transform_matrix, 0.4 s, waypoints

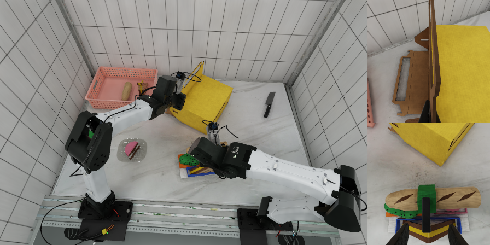R 198 -84 172, 64 9 -77, 15 -99 0, 45. L 460 40 175, 73 -38 -57, -46 -89 0, 2. Camera -145 0 856, 56 3 -83, 5 -100 1
right matrix: 0.758 0.147 0.636 0.198 0.115 -0.989 0.091 -0.084 0.642 0.004 -0.766 0.172; gripper: 0.045
left matrix: 0.503 -0.460 0.732 0.460 -0.264 -0.888 -0.377 0.040 0.823 -0.003 -0.568 0.175; gripper: 0.002

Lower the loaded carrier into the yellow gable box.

right matrix: 0.734 0.171 0.657 0.215 0.131 -0.985 0.109 -0.075 0.666 0.006 -0.746 0.162
left matrix: 0.500 -0.467 0.729 0.460 -0.270 -0.884 -0.381 0.040 0.823 -0.006 -0.568 0.176; gripper: 0.000
